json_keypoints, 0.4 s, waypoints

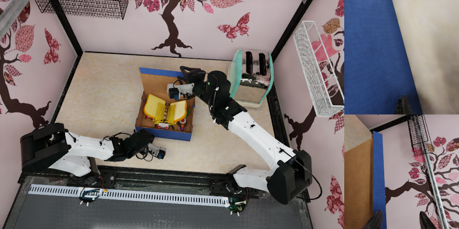R 331 -51 330, 73 66 -15, 24 -5 97, 44. L 195 64 39, 65 -40 -64, -54 35 -76, 0. Camera -184 -35 915, 50 1 -87, 6 -100 2
{"right": {"points": [243.1, -130.2, 348.4, 323.2, -48.9, 299.5, 338.8, -52.1, 361.4]}, "left": {"points": [116.7, 112.3, 116.2, 189.1, 67.2, 31.3, 200.0, 60.3, 46.6]}}

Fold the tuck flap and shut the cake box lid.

{"right": {"points": [268.4, -128.0, 371.1, 318.2, -46.7, 291.4, 359.3, -49.0, 340.8]}, "left": {"points": [116.7, 112.5, 116.2, 189.1, 67.2, 31.3, 200.0, 60.3, 46.6]}}
